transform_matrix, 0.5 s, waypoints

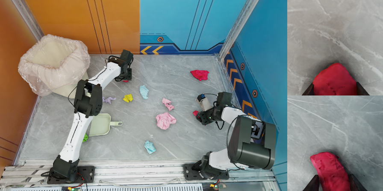R 278 -341 14, 39 18 -90, 41 -91 0, 43. L 553 88 14, 42 0 -91, 1 -100 0, 52. Camera -110 1 851, 53 -3 -85, -3 -100 2
right matrix: 0.824 0.411 0.390 0.278 0.371 -0.911 0.178 -0.341 0.429 -0.002 -0.903 0.014; gripper: 0.043
left matrix: 0.906 0.007 0.423 0.553 0.005 -1.000 0.005 0.088 0.423 -0.002 -0.906 0.014; gripper: 0.052

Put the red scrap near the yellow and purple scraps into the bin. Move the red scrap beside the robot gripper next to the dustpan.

right matrix: 0.838 0.403 0.367 0.273 0.367 -0.915 0.167 -0.341 0.403 -0.005 -0.915 0.015; gripper: 0.040
left matrix: 0.909 0.007 0.416 0.551 0.005 -1.000 0.005 0.087 0.416 -0.002 -0.909 0.023; gripper: 0.048
